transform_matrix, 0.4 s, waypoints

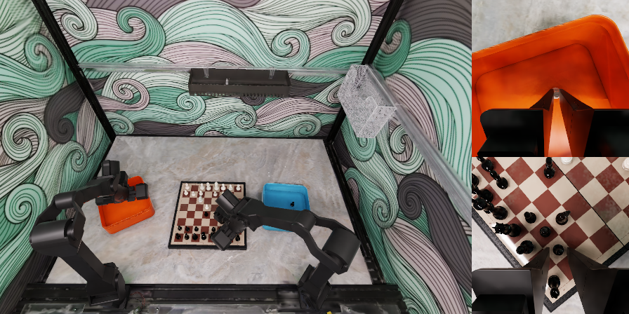R 219 -48 39, 21 26 -94, 76 -65 -1, 23. L 359 371 28, 41 7 -91, 17 -98 0, 6. Camera -140 -52 867, 65 -2 -76, 0 -100 2
right matrix: 0.610 0.763 0.213 0.219 0.717 -0.646 0.260 -0.048 0.336 -0.005 -0.942 0.039; gripper: 0.023
left matrix: 0.895 0.173 0.411 0.359 0.157 -0.985 0.073 0.371 0.417 -0.001 -0.909 0.028; gripper: 0.006

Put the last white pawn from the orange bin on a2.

right matrix: 0.614 0.760 0.214 0.218 0.713 -0.650 0.263 -0.049 0.338 -0.009 -0.941 0.056; gripper: 0.019
left matrix: 0.898 0.166 0.408 0.359 0.149 -0.986 0.074 0.324 0.415 -0.006 -0.910 0.090; gripper: 0.000
